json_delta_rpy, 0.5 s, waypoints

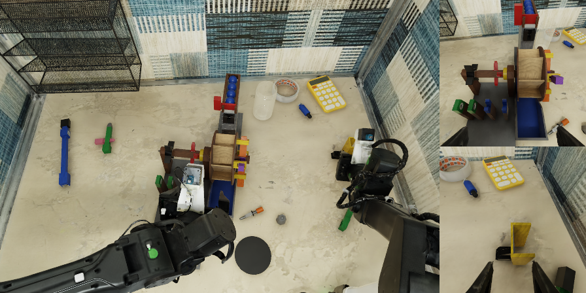R 392 -424 75, 82 -16 -54, -17 -98 4, 43. L 251 -6 204, 81 -14 -56, -17 -99 0, 94. Camera 19 -46 827, 49 -2 -87, -5 -100 -1

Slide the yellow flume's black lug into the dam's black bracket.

{"right": {"position": {"x": 3.1, "y": -6.7, "z": 8.9}, "rotation": {"roll": -2.1, "pitch": -1.8, "yaw": -0.5}, "grip": 0.46}, "left": {"position": {"x": 0.1, "y": 0.1, "z": 0.1}}}
